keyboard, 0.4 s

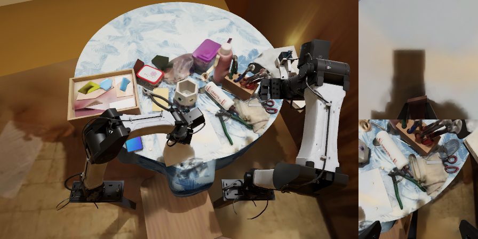R 334 556 405, -3 90 44, 100 2 2, 95. L 15 827 348, 6 98 18, 96 0 -28, 19. Camera 857, 1 88 48, 100 -1 0

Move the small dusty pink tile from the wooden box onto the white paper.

L> x19
